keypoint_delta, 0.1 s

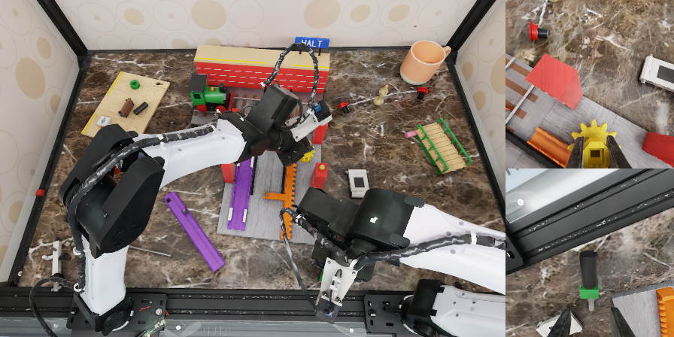R 141 614 91, -1 100 -6, -92 2 39, 35. L 109 631 366, 64 73 26, 40 -1 -92, 20. Camera 702, -2 90 44, 100 3 0

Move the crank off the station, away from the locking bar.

R500500500503500498495500502 L502505498494497520509496484
